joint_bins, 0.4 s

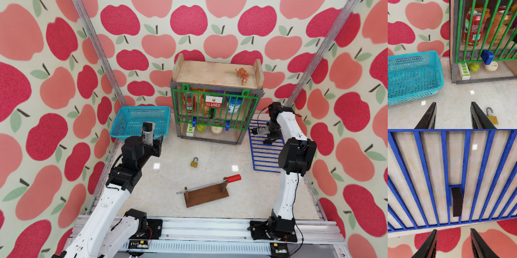R joints -3 133 124 -73 14 -92, 473 -400 88, 9 -26 -96, 99 -8 11, 43. L joints -13 50 48 -17 1 -1, 318 230 285, 91 -22 -34, -24 -97 0, 41. Camera -94 55 867, 62 1 -78, 2 -100 0

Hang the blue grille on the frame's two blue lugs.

128 143 148 121 128 128 115 128 128 128 128 128 128 114
